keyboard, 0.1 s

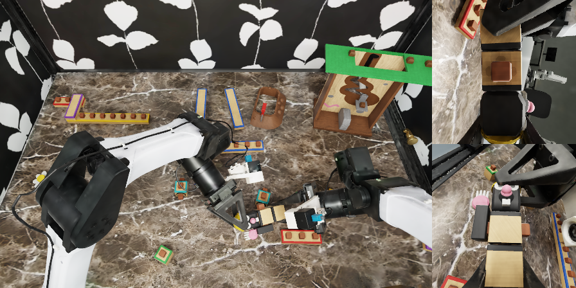R 137 613 203, -87 49 2, -21 -40 89, 31. L 44 595 174, 57 45 -69, 26 -89 -36, 39. Camera 712, -1 85 53, 100 1 0

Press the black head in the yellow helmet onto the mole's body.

R> x31 L> d1 x39
